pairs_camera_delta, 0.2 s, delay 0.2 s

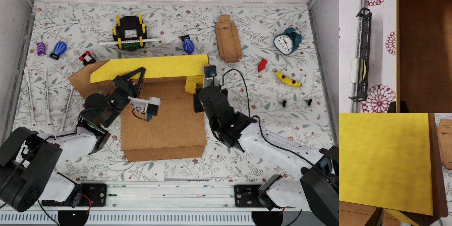R 109 -87 831, -17 -62 77, 98 -18 7, 33. L -81 -121 763, 60 -76 25, -1 30 95, 3. Camera 867, 1 -31 -95

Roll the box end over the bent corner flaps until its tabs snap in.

R: position x=+22 y=-15 z=-13 rotation rx=+4.4 ry=+3.4 rz=+12.2 grip=-24 | L: position x=+14 y=+11 z=-2 rotation rx=-0.5 ry=+1.6 rz=+4.4 grip=-3
